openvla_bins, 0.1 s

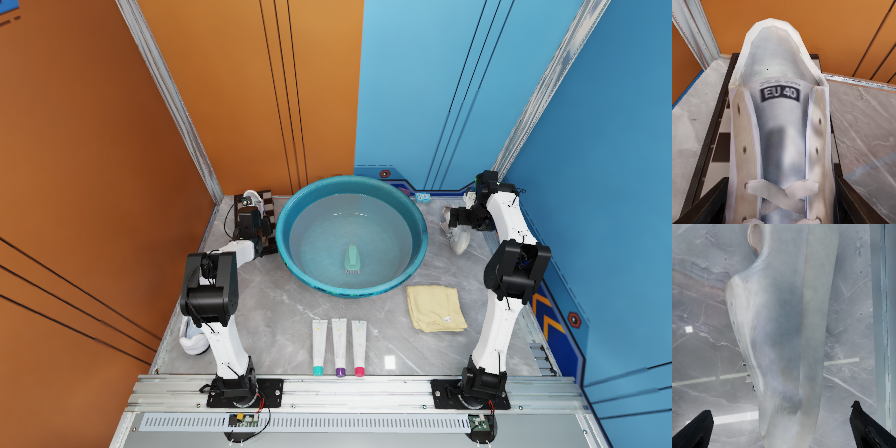R 458 10 983, 6 39 92, 99 10 -10, 95. L -296 -8 1020, -20 -32 93, 97 -20 14, 69. Camera 882, 0 -64 -77

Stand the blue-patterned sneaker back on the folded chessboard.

128 128 128 128 128 128 254 128 127 127 129 128 128 254
